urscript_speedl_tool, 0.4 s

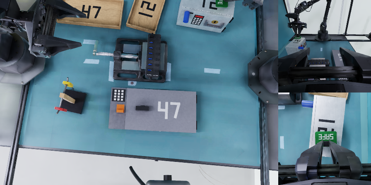R 296 632 448, -49 87 3, 7 0 100, 11. L -143 493 257, 100 2 -9, -9 -2 -100, 70. Camera 790, 1 98 20, 100 -1 0

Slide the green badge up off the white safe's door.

speedl(in_tool([-0.012, 0.008, 0.023, -0.03, 0.02, 0.01]), a=5) # right
rq_move(255) # right
speedl(in_tool([0.000, 0.000, 0.000, 0.00, 0.00, 0.00]), a=5) # left
rq_move(0) # left
